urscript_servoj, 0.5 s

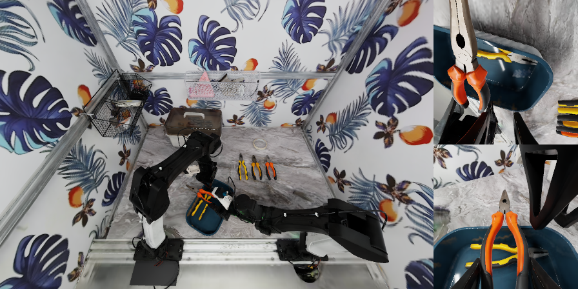R joints 68 88 31 35 5 3, 176 74 115, 43 82 -39, 88 -48 -3, 51. L joints -33 109 98 -88 16 -106, 242 90 146, -28 -14 -95, 93 -29 -23, 25. Camera -53 60 802, 62 0 -78, 0 -100 0
servoj([1.1792, 1.5330, 0.5382, 0.6058, 0.0813, 0.0574]) # right
rq_move(115) # right
servoj([-0.5694, 1.9034, 1.7096, -1.5394, 0.2747, -1.8475]) # left
rq_move(186) # left

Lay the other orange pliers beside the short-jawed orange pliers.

servoj([0.9153, 1.1385, 0.2616, 0.4728, 0.1526, 0.0787]) # right
rq_move(227) # right
servoj([-0.5896, 1.8958, 1.6963, -1.5944, 0.2420, -1.7294]) # left
